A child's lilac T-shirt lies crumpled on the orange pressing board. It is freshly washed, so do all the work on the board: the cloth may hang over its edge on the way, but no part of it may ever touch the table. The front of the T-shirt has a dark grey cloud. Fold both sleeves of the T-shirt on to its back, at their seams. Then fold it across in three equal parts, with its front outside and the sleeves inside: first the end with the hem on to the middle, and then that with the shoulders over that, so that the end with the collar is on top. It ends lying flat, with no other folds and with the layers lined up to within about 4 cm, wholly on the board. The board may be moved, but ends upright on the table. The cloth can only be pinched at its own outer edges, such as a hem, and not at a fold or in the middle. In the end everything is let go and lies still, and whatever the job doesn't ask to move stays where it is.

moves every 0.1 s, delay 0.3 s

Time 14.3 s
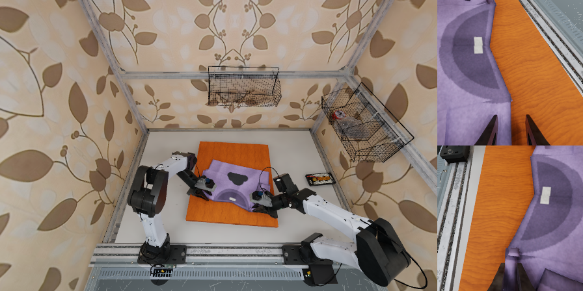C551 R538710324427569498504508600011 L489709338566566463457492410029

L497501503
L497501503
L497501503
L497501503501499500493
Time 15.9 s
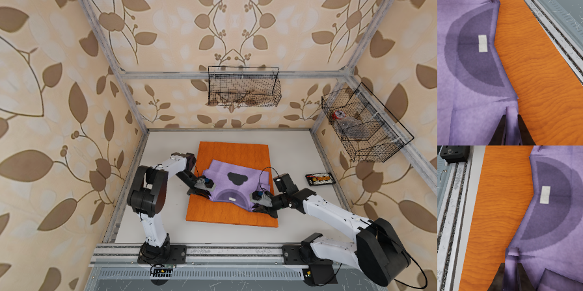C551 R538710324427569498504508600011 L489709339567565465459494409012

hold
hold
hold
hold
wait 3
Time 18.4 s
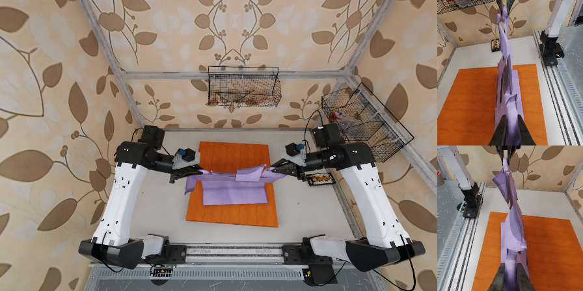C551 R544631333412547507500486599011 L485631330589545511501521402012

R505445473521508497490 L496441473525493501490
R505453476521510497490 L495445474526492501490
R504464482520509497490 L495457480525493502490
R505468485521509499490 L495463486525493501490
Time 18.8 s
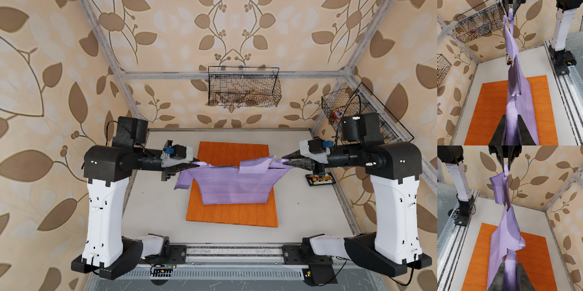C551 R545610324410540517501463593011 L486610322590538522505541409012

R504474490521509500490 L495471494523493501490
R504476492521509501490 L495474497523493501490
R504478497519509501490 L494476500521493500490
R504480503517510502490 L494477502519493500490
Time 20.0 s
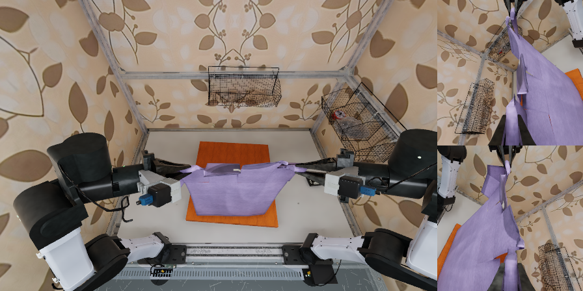C551 R543592307410529533502428570011 L484591306588527540505578438012

R506494506503505501490 L497491504504497498490
R505496504502504501490 L497494503503497499490
R503498501 L497497503502497500490
R502500501 L497497502502497500490
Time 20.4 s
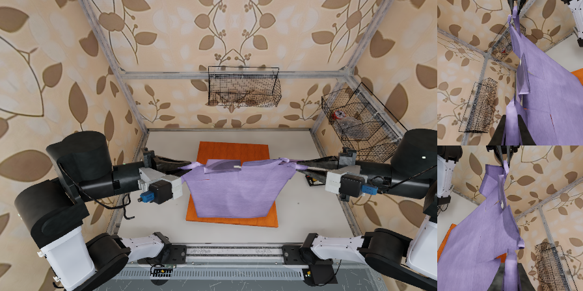C551 R544590309411527537506427568011 L485589308588525541506579439012

R502501500 L497498501
R502502500 L496498501
R502502499 L496499502
R502502499 L496499501
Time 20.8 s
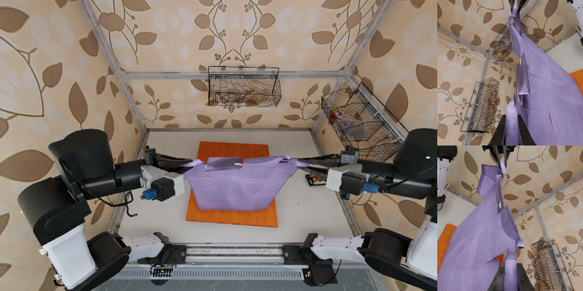C551 R544589309411526539508426567011 L485589308587525542506580440012

R502501498 L496499501
R502501498 L497499500
R503501498 L497499499
R503502499 L497500499
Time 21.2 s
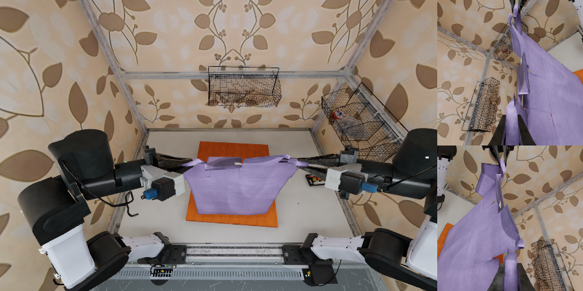C551 R544589309411526539508426567011 L485589309587524543507580440012

R503502498 L497500499
R503502498 L497500499
R503502499 L497500499
R503502499 L497500499
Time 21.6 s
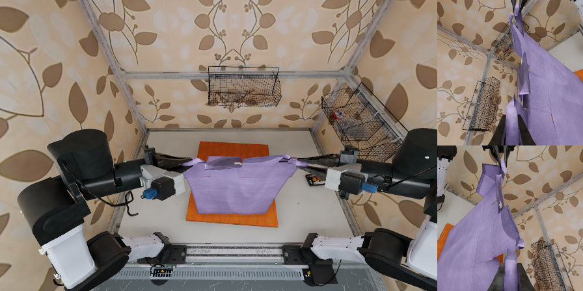C551 R544589309411526538508426567011 L485588309587524543508580440012

R503502499 L497500499
R503502498 L497500499
R503502498 L497500499
R503502498 L497500499
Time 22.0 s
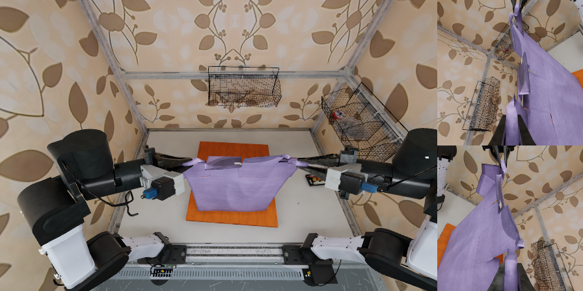C551 R544589309411526538508426567011 L485588309587524543508580440012

R503502498 L497500499
R503502498 L497500499
R503502498 L497500499
R503502498 L497500499
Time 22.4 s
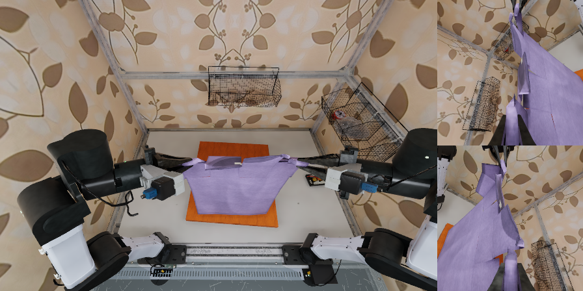C551 R544589309411526539508426567011 L485588309587524543508580440012

R503502498 L497500499
R503502498 L497500499
R503502498 L497500499
R503502498 L497500499
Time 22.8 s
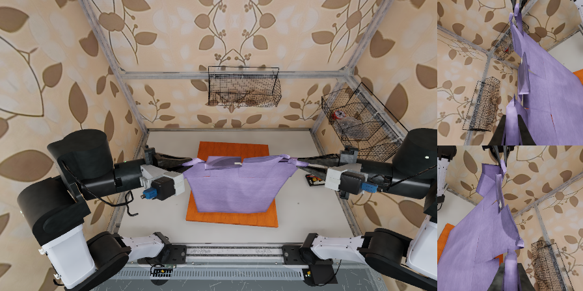C551 R544589309411526539508426567011 L485588309587524543508580440012

R503502498 L497500499
R503502498 L497500499
R503502498 L497500499
R502502498 L497500499
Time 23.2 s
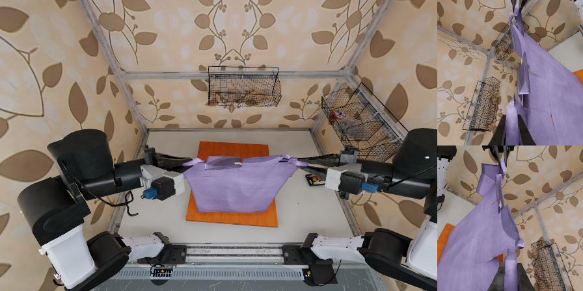C551 R544589309411526539508426567011 L485588309587524543508580440012

R502502498 L497500499
R502502498 L497500499
R503502499 L497500499
R503501499 L497500499
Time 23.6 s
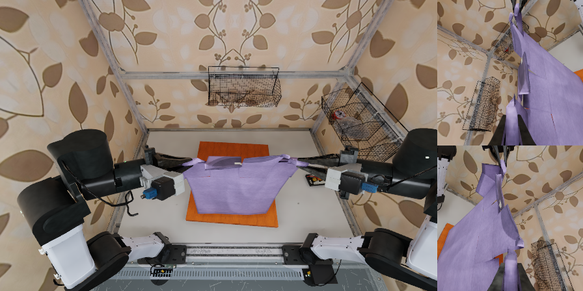C551 R544589309411526539508426567011 L485588309587524543508580440012

R502501498 L497500499
R502501498 L497500499
R502501498 L497500499
R502501499 L497500499
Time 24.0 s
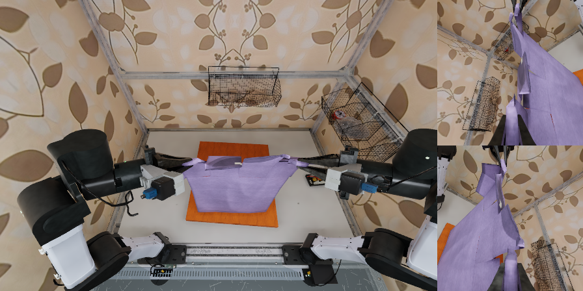C551 R544589309412526539508426567011 L485588309587524543508580441012

R502501499 L497500499
R502501498 L497500499
R502501498 L497500499
R502501499 L497500499
R502501499 L497500499
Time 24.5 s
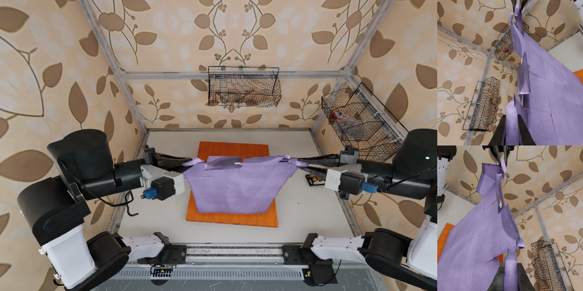C551 R544589309412526539508426567011 L485588309587524543508580441012

R502501498 L497500499
R502501498 L497500499
R502501499 L497500499
R502501499 L497500499
R502501498 L497500499
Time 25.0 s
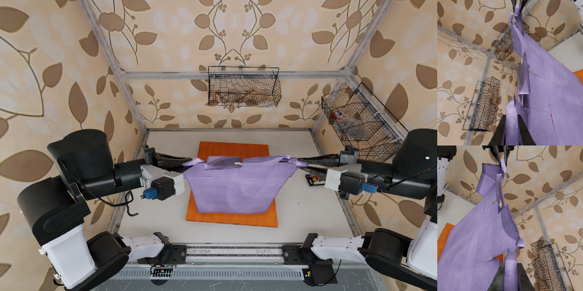C551 R544589309412526539508426567011 L485588309587524543508580441012

R502501498 L497500499
R502501499 L497500499
R502501498 L498501499
R502501498 L498501500
R502501499 L497501500
R502501499 L497501500
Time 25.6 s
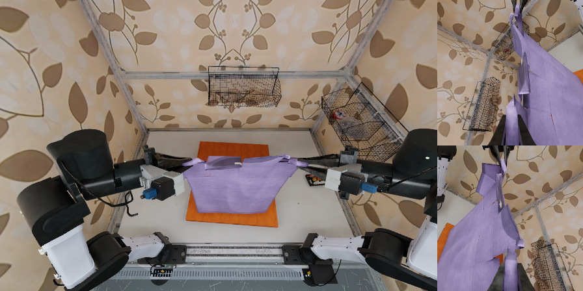C551 R544589309412526539508426567011 L485588309587524543508580441012

R502501498 L498500499
R502501498 L498501499
R502501498 L498501499
R502501499 L497501499
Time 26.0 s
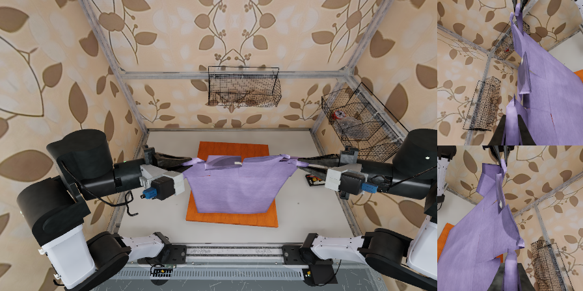C551 R544589309412526539508426567011 L485588309587524544508580441012

R502501499 L497501499
R502501499 L497501499
R502501498 L498501499
R501501498 L497501499
R501501498 L497501499
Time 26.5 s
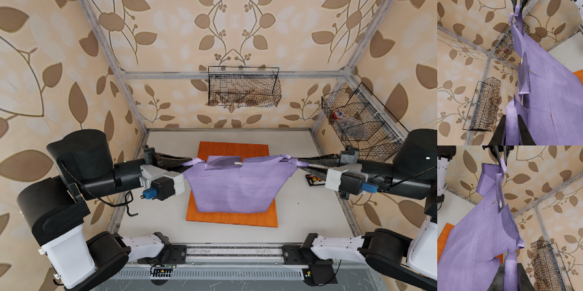C551 R544589309412526539508426567011 L485588309587524543508580441012

R502501498 L497501500
R502501498 L497501500
R502501498 L497501500
R502501498 L498501499
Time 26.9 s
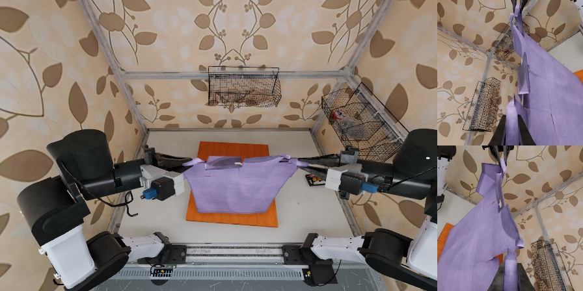C551 R544589309412526539508426567011 L485588309587524543508580441012

R502501498 L498501499
R502501498 L498501499
R502501498 L497501499
R502501498 L498501499
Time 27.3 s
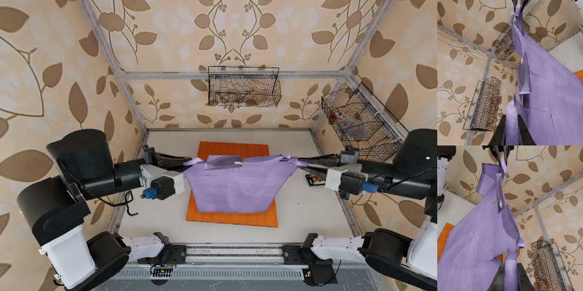C551 R544589309412526539508426567011 L485588309587524544508580441012

R502501498 L498501499
R502501498 L497501499
R502501498 L497501499
R502501498 L497501499
R502501498 L498501499
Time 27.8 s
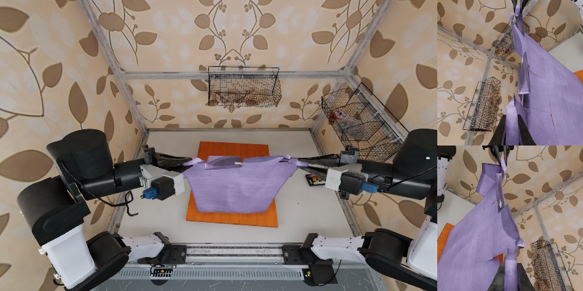C551 R544589309412526539508426567011 L485588309587524544508580441012

R502501498 L498501499
R502501498 L497501499
R502501498 L498501499
R502501498 L498501499
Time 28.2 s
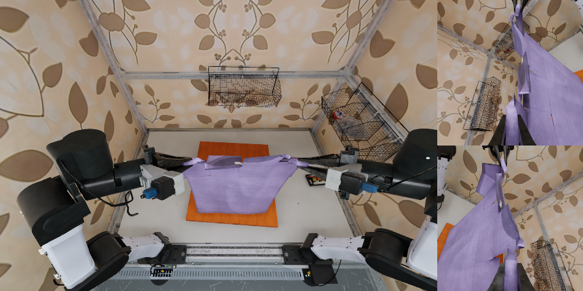C551 R544589309412526539508426567011 L485588309587524544508580441012

R502501498 L498501499
R501501498 L497501499
R502501498 L497501499
R502501498 L498501499
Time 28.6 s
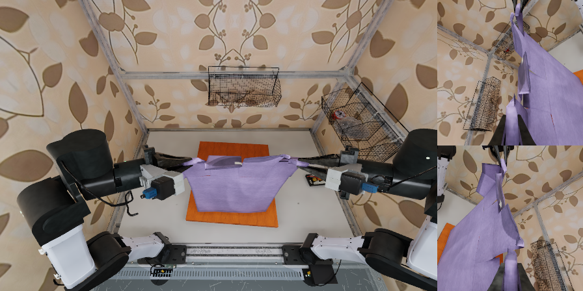C551 R544589309412526539508426567011 L485588309587524544508580441012

R502501498 L498501498
R502501498 L498501498
R502501498 L498501499
R502501498 L497501499
R501501499 L497501499
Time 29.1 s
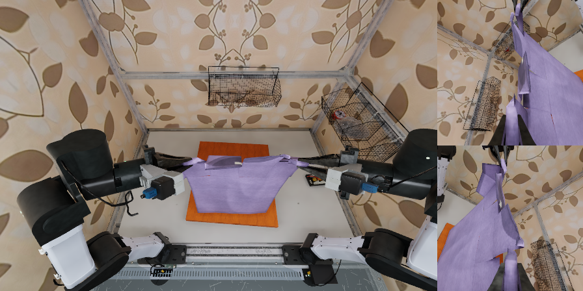C551 R544589309412526539508426567011 L485588309587524544508580441012

R501501499 L498501499
R501501499 L498501498
R501501499 L498501498
R501501499 L498502499
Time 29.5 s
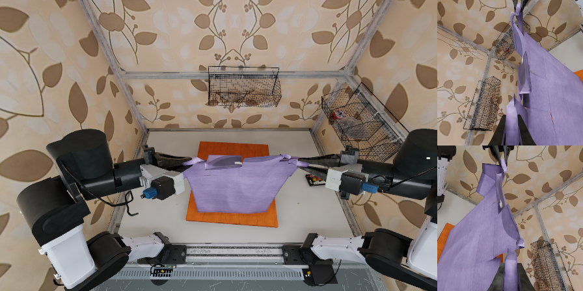C551 R544589309412526539508426567011 L485588309587524544508580441012

R501501499 L498502499
R501501499 L498502499
R501501499 L498502499
R501501499 L498502499
